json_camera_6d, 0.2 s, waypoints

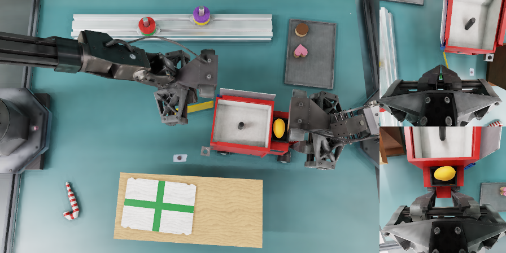R 232 23 753, -36 16 92, 14 -97 22, 40. L 11 -62 771, 49 22 84, -3 97 -24, 0. Camera 796, -4 -23 -97
{"right": {"position": [0.232, 0.023, 0.753], "rotation": [-0.921, -0.209, -0.328, 0.141, -0.965, 0.219], "gripper": 0.040}, "left": {"position": [0.011, -0.062, 0.771], "rotation": [0.871, -0.092, -0.483, -0.029, 0.971, -0.238], "gripper": 0.000}}

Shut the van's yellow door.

{"right": {"position": [0.232, 0.023, 0.753], "rotation": [-0.922, -0.209, -0.327, 0.141, -0.965, 0.219], "gripper": 0.024}, "left": {"position": [0.013, -0.049, 0.761], "rotation": [0.850, -0.068, -0.522, -0.064, 0.971, -0.231], "gripper": 0.000}}
